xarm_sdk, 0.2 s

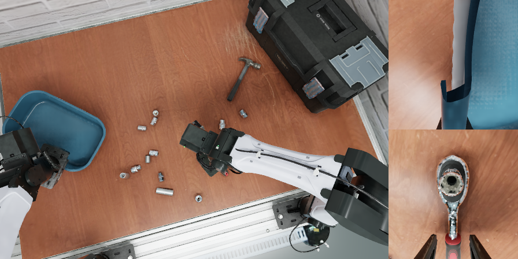R 204 -81 21, 2 1 -100, 39 -92 0, 41. L 309 355 51, 30 13 -94, 74 -66 14, 3. Camera 153 -1 768, 20 -6 -98, -25 -97 0
right.set_servo_cartesian([204.3, -81.1, 20.7, -179.9, -1.4, 22.9])
right.set_gripper_position(401)
left.set_servo_cartesian([309.3, 355.1, 51.2, 171.4, -17.1, 50.9])
left.set_gripper_position(31)

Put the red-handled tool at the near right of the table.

right.set_servo_cartesian([198.0, -83.8, 18.6, -180.4, 0.4, 22.9])
right.set_gripper_position(403)
left.set_servo_cartesian([320.9, 358.0, 51.8, 169.7, -19.0, 50.9])
left.set_gripper_position(0)
